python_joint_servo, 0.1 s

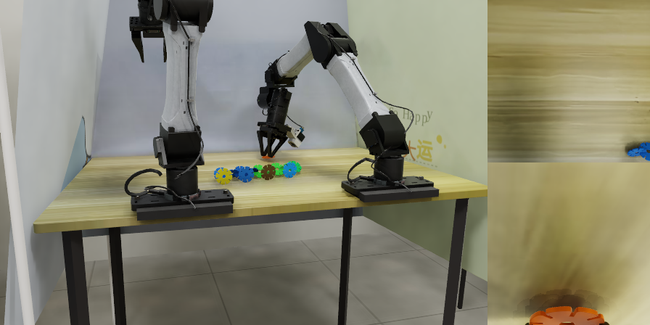R joints 15 133 105 -67 -19 89, 397 -69 24, -16 30 -94, -96 -26 8, 38. L joints 11 78 97 -84 7 11, 277 265 302, 44 -2 -90, -2 -100 2, 51. Camera -812 306 262, 95 -24 -21, -24 -97 0
right.servo_j([0.255, 2.315, 1.830, -1.166, -0.333, 1.558])
right.gripper.move(0.038)
left.servo_j([0.199, 1.353, 1.695, -1.468, 0.116, 0.186])
left.gripper.move(0.051)

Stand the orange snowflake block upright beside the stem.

right.servo_j([0.336, 2.175, 1.799, -1.213, -0.111, 1.464])
right.gripper.move(0.033)
